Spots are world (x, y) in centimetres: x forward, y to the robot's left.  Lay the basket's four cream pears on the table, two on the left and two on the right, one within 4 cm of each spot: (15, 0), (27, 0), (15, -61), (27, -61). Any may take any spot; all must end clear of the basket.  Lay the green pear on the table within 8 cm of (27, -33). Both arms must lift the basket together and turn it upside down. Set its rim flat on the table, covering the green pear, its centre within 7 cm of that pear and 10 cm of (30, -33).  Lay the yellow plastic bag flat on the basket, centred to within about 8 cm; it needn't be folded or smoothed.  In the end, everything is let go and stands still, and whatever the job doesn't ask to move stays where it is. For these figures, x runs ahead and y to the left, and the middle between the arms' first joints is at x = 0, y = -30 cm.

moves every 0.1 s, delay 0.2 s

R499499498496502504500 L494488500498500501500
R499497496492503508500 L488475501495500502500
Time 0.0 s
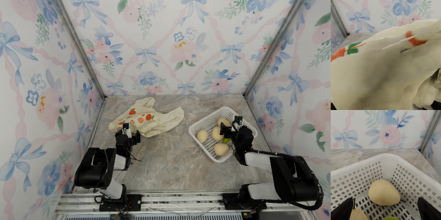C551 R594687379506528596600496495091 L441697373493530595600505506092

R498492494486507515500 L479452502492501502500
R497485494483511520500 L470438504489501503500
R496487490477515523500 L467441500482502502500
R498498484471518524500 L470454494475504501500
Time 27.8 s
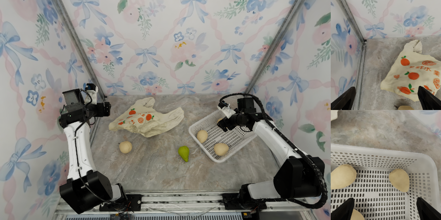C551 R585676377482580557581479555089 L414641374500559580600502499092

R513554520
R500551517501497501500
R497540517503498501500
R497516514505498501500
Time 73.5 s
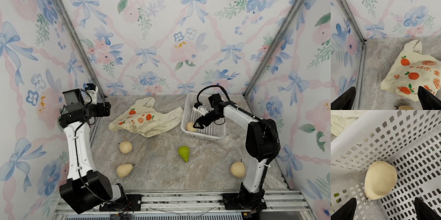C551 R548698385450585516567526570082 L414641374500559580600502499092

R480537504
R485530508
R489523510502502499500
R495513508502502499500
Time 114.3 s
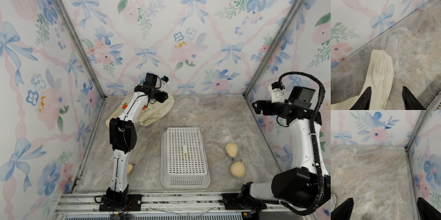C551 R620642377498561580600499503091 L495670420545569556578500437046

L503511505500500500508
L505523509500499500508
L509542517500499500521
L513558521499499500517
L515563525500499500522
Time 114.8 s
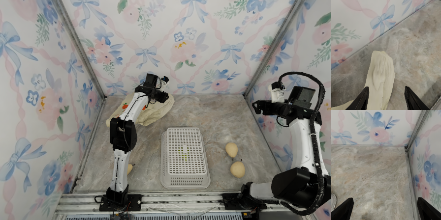C551 R620642377498561580600499503091 L495673422546568557578500437057

L516561526501498500514
L517552524502498499512
L519543523503499499505
L518531523505499499500
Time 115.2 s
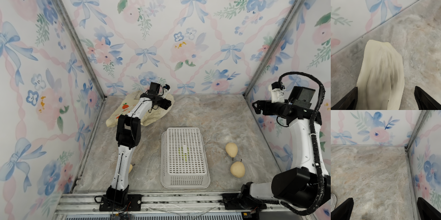C551 R620642377498561580600499503091 L498699429544572554579498438084

L517521524506499498500
L513512519506499498500
L511507515505499498500
L508504510504499499500
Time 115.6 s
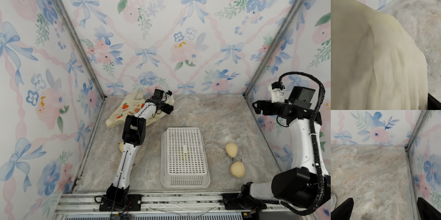C551 R620642377498561580600499503091 L501712433544572554579499438086

L508503509504499499500
L507508506
L506512505
L505512502
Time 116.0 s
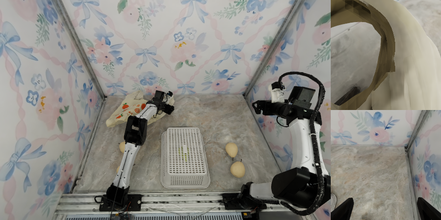C551 R620642377498561580600499503091 L503715437545569557579500438086

L504512500
L503512497497499501500
L503512497497499501500
L503512496497500501500
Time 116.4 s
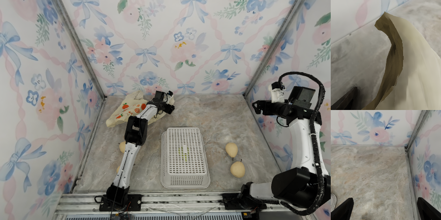C551 R620642377498561580600499503091 L504715438546567559579500438086

L503512496497500502500
L502512496497500502500
L502512495497500502500
L500512494496500502500
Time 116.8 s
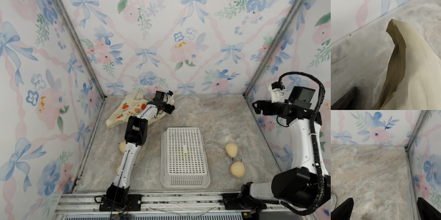C551 R620642377498561580600499503091 L504715438546566559579500439086

L499512494496500502500
L499512494496500502500
L499511494496500502500
L499511494496500502500
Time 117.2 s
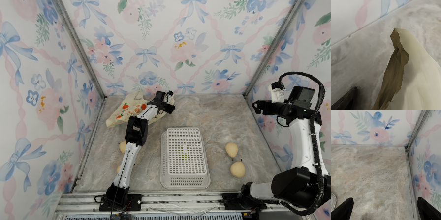C551 R620642377498561580600499503091 L504715439546566559579500439086

L500511495496500501494
L500511496495500500494
L500511496496500500489
L498512497496500499492
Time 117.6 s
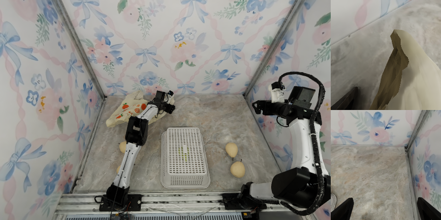C551 R620642377498561580600499503091 L505715439545567559579500439081

L497510496496500499489
L497510496496500500493
L496511496496500500490
L496512496496500500492
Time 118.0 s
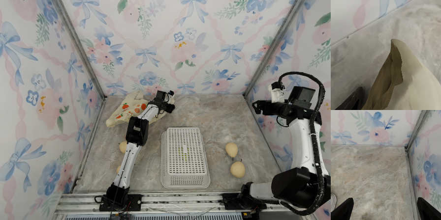C551 R620642377498561580600499503091 L506715439546567559579500439071

L496510496496500499487
L496509496496500499489
L496510496496500499486
L496511496496500500486
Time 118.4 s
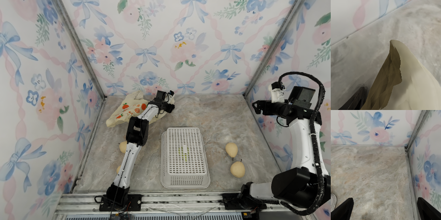C551 R620642377498561580600499503091 L506715439546567559579500439065

L495508496496500500493
L495507496496500500493
L496507496496500499493
L496507496496500499490
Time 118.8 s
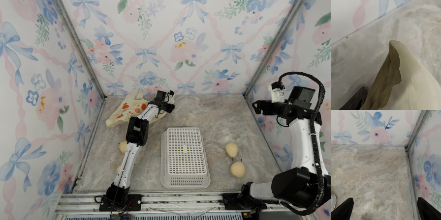C551 R620642377498561580600499503091 L506715439546567559579500439064

L495507496496500499490
L495507496496499500490
L495507496496499500490
L495507497497499500490
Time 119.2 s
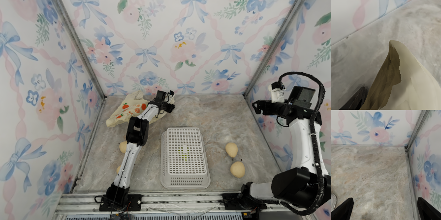C551 R620642377498561580600499503091 L506715439546567559579500439064

L495507497497500500490
L497507496497500500490
L498507495497500500490
L499506495497500500490
L499506495497500500490
L499507495497500500490
L499507495497500500490
L499506495497500500490
L499506495497500500490
L499496495
L499486494
L499470489498500501490
L499455485
L500436478
L500418477
L505400478506499497490
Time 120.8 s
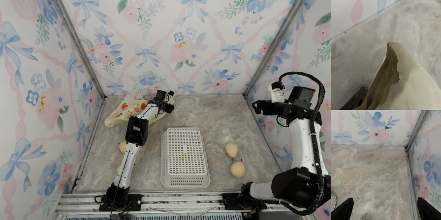C551 R620642377498561580600499503091 L504714434543573553579498439063

L509383484512499495491
L511367492519500493493
L511358496522500492495
L500500500500500500500
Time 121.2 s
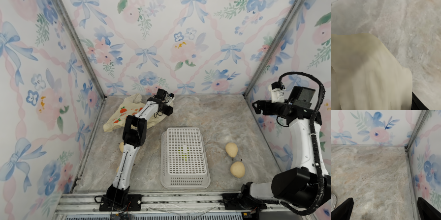C551 R620642377498561580600499503091 L503706420540582541579492439047

L500500500
L501509504
L505480509507500497500
L509447524518500493500
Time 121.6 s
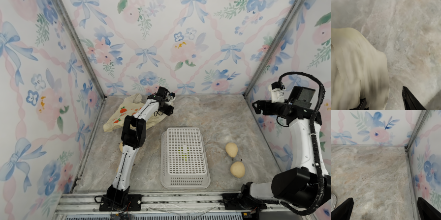C551 R620642377498561580600499503091 L502713412535589529579488440046

L510444526519500493500
L510444526519500493500
L509432524519500493500
L508421522518500493500
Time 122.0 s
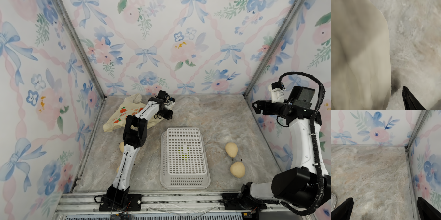C551 R620642377498561580600499503091 L502714411535589528579488441046

L503406521522500492509
L498396521525501492509
L491396523531502491527
L483403526535502490522
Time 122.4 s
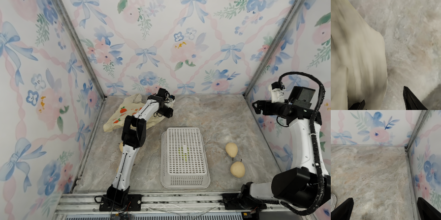C551 R620642377498561580600499503091 L502705412536588531579489440051

L481419529535502491523
L484428533535502491512
L495437532530502492507
L503442527526503493500
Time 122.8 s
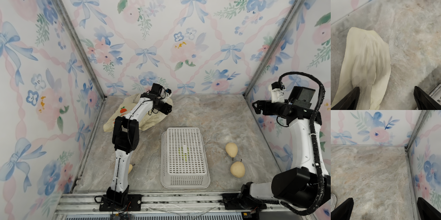C551 R620642377498561580600499503091 L495690413539580546579496439086

L507443524523503494500
L506445521521503494500
L505447519519502494500
L505447518519502494500
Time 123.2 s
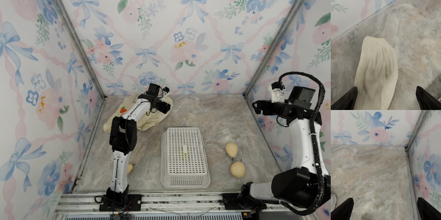C551 R620642377498561580600499503091 L494688415540576551579499438087

L504451517517502495500
L503462515514501496500
L502477513510500497500
L501489511506500498500
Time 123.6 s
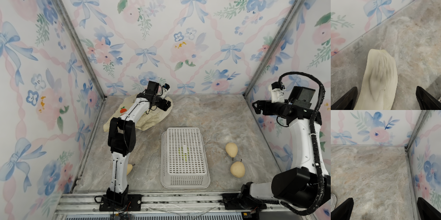C551 R620642377498561580600499503091 L495679417543570557578503437087

L501496507503500499500
L500499504
L501501503
L500504501
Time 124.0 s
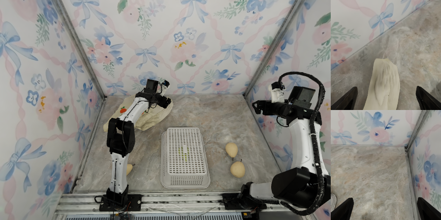C551 R620642377498561580600499503091 L496674419545565562577506437087

L500505501
L500507500
L500507500
L500507499
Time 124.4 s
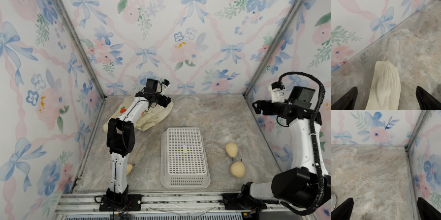C551 R620642377498561580600499503091 L496673420545564562577506437087

L500508499
L500508499
L500508499
L500507499
L500505499
L500503499
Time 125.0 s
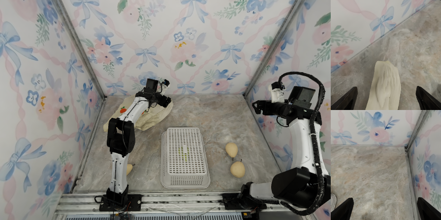C551 R620642377498561580600499503091 L496674420545564562577506437087

L500501499
L500501499
L501514501497499501500
L503526504494499502500
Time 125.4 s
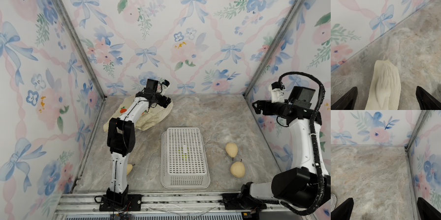C551 R620642377498561580600499503091 L496675420545565562577506437087

L507546507490499504500
L509560509487499505500
L510566507487498506500
L510565506487498506500
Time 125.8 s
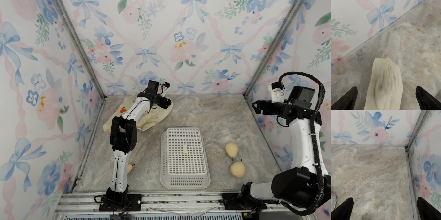C551 R620642377498561580600499503091 L496683422544569558577504437087

L511556505491498505500
L513547507495498504500
L512538505497499502500
L511530507
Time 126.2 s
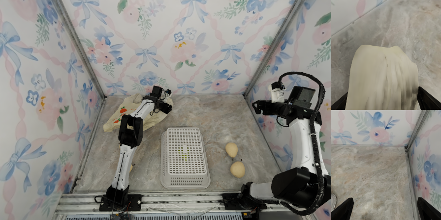C551 R620642377498561580600499503091 L498707425539579548578499437087

L508516506
L507504506503498500500
L506500503
L506500502
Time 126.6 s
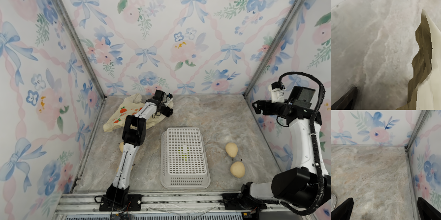C551 R620642377498561580600499503091 L499715427539580546578498437087

L506500501
L506501501
L506501500
L503502500
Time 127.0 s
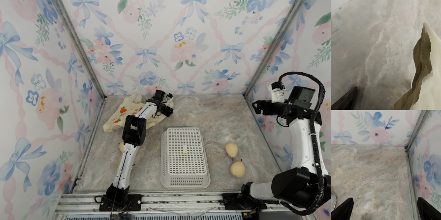C551 R620642377498561580600499503091 L500714427538579547579499438087

L500502500
L498503500
L498503499
L498503499
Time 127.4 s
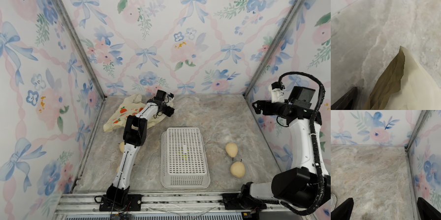C551 R620642377498561580600499503091 L502714427538579548579500438087

L499503498
L499503498
L500503498
hold
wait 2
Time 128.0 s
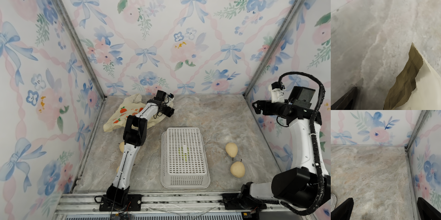C551 R620642377498561580600499503091 L501715427538579548579500439087

L503504496500502500495
L505508493500504499495
L506506484499506500500
L505506473496509502500
L504507464493511505500
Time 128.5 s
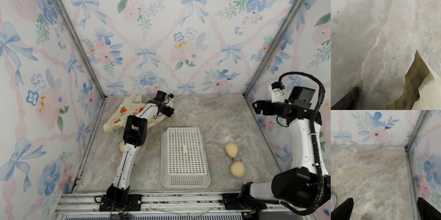C551 R620642377498561580600499503091 L502715428539577550579500438083

L505507459491513506500
L505507456491514507500
L505507453490515508500
L505507451490515508500
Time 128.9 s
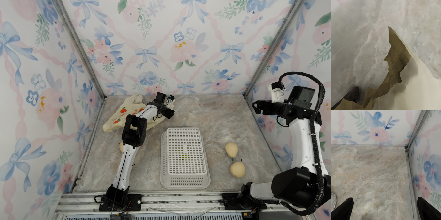C551 R620642377498561580600499503091 L503715423542577548575501434082

L504507451490515508500
L503507451490515508500
L502506453490515508500
L499494462491512507500
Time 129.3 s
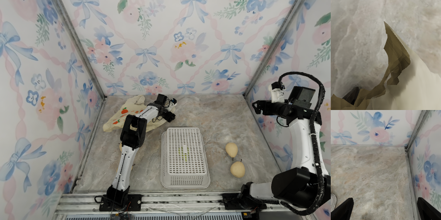C551 R620642377498561580600499503091 L505715414543580541566502425082

L496482470491509507500
L490466473491506507500
L485449477493504507500
L481433479496503507500
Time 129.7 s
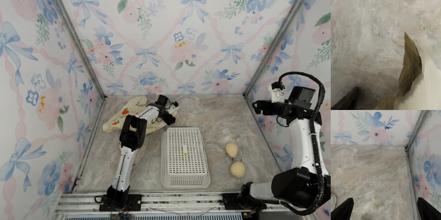C551 R620642377498561580600499503091 L505715407541586531561499420082

L479420481498503507500
L481422483500503506505
L481433484500502506505
L483456484498501505500
